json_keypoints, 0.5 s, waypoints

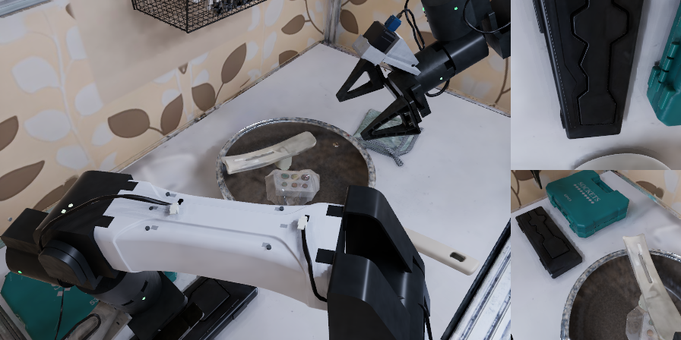R 312 53 282, 49 70 -52, 82 -57 0, 94. L 358 418 149, 11 -28 -95, 99 -3 13, 94. Camera 79 538 673, 48 -53 -70, -74 -67 0
{"right": {"points": [253.2, -31.5, 344.9, 264.9, 85.3, 282.5, 358.5, 19.8, 282.1]}, "left": {"points": [344.6, 451.4, 263.1, 414.7, 415.7, 156.0, 301.6, 419.4, 141.5]}}

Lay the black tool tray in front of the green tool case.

{"done": true}
